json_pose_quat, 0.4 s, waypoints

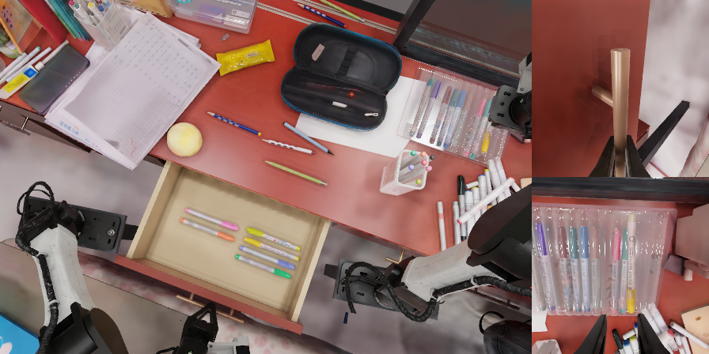R 358 -468 262, 15 -5 -99, -12 -99 3, 28. L -125 21 68, 70 -10 -71, -70 11 -71, 9. Camera 28 -74 1027, 17 3 -99, 20 -98 0
{"right": {"position": [0.358, -0.468, 0.262], "rotation": [0.019, 0.995, -0.060, 0.077], "gripper": 0.028}, "left": {"position": [-0.125, 0.021, 0.068], "rotation": [0.252, -0.601, 0.702, -0.287], "gripper": 0.009}}

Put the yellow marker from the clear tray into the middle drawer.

{"right": {"position": [0.368, -0.484, 0.226], "rotation": [0.005, 0.994, -0.055, 0.092]}, "left": {"position": [-0.124, 0.021, 0.068], "gripper": 0.000}}
